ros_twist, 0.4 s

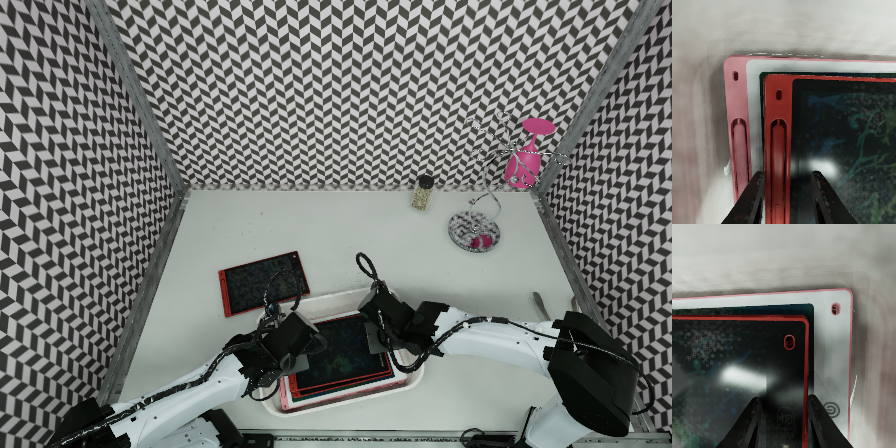R 229 -15 48, 35 24 -91, 23 -96 -16, 33. L 182 177 50, 40 -8 -91, 21 -96 18, 31. Camera -120 75 882, 63 0 -77, 1 -100 0

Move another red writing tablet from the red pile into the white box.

right_twist: {linear: {x: 0.005, y: -0.052, z: 0.086}, angular: {x: -0.14, y: 0.01, z: -0.04}}
right_gripper: {position: 0.032}
left_twist: {linear: {x: -0.019, y: 0.060, z: 0.078}, angular: {x: 0.14, y: 0.07, z: 0.03}}
left_gripper: {position: 0.030}
